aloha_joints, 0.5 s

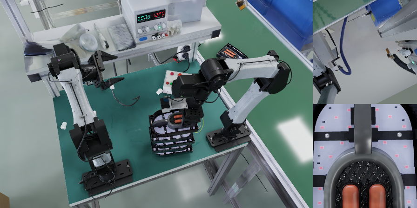R joints 86 71 79 -82 3 9, 27 -46 233, 7 28 -96, 97 -24 0, 60. L joints 4 74 87 -85 71 -79, 224 137 364, 17 -94 -31, 88 1 47, 79. Camera -425 224 1031, 55 -20 -81, -34 -94 0
[0.077, 1.293, 1.516, -1.489, 1.245, -1.376, 0.84, 1.497, 1.232, 1.385, -1.436, 0.054, 0.156, 0.64]

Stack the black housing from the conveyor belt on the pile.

[0.077, 1.293, 1.516, -1.489, 1.245, -1.376, 0.83, 1.492, 1.235, 1.388, -1.433, 0.045, 0.151, 0.80]
